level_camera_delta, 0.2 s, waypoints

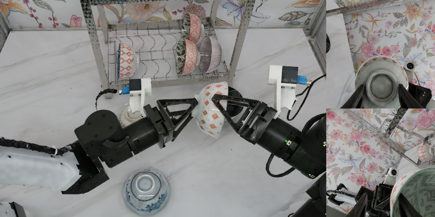R 102 410 308, -80 -9 60, 27 83 48, 46. L 55 471 335, 87 -11 48, -1 -98 -21, 51. Camera 708, 0 81 58, 100 0 0

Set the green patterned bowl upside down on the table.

R525508498496502501501 L503505498504500509459
